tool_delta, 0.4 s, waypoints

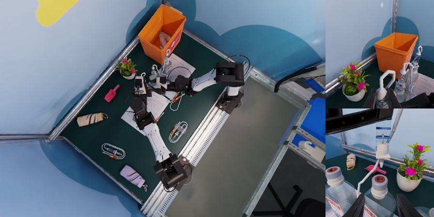R -68 783 282, -100 4 6, 6 -1 100, 44. L -109 679 280, -1 11 99, 100 0 1, 17. Camera 941, 0 98 18, 100 0 0

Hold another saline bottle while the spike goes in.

R503499523500499500501 L489501499500501500483
